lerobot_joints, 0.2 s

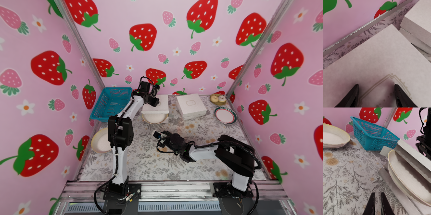R joints 59 112 50 50 10 -23, 295 124 120, 65 73 -21, 73 -54 41, 10. L joints -14 127 114 -38 15 19, 556 133 145, 54 -39 -75, -61 -80 -2, 54. Camera -51 89 798, 64 -1 -77, -1 -100 0
{"right_j1.pos": 59.2, "right_j2.pos": 112.3, "right_j3.pos": 50.2, "right_j4.pos": 49.9, "right_j5.pos": 10.4, "right_j6.pos": -23.1, "right_grip.pos": 11, "left_j1.pos": -13.5, "left_j2.pos": 127.3, "left_j3.pos": 114.4, "left_j4.pos": -37.7, "left_j5.pos": 15.0, "left_j6.pos": 19.3, "left_grip.pos": 57}

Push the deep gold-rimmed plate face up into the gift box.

{"right_j1.pos": 62.6, "right_j2.pos": 119.9, "right_j3.pos": 51.2, "right_j4.pos": 65.0, "right_j5.pos": 25.1, "right_j6.pos": -14.1, "right_grip.pos": 10, "left_j1.pos": -13.5, "left_j2.pos": 128.1, "left_j3.pos": 114.9, "left_j4.pos": -39.0, "left_j5.pos": 14.7, "left_j6.pos": 19.4, "left_grip.pos": 58}
